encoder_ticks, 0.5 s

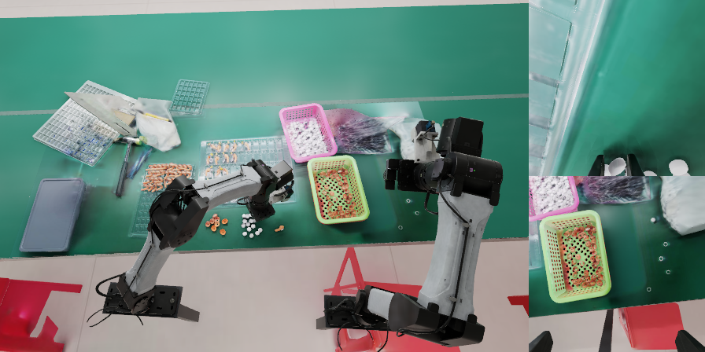R joints -13 77 98 -85 -6 -11, 275 -355 321, 46 0 -89, -1 -100 -1, 95. L joints -48 131 99 -63 -1 12, 278 4 17, -4 7 -100, -87 -49 0, 19. Camera -85 -42 976, 46 3 -89, 6 -100 0
1905,2929,3167,1085,1985,1928,95,1502,3536,3174,1333,2039,2188,19

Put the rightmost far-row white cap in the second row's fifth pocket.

1905,2929,3167,1085,1985,1928,95,1501,3537,3174,1333,2039,2187,6
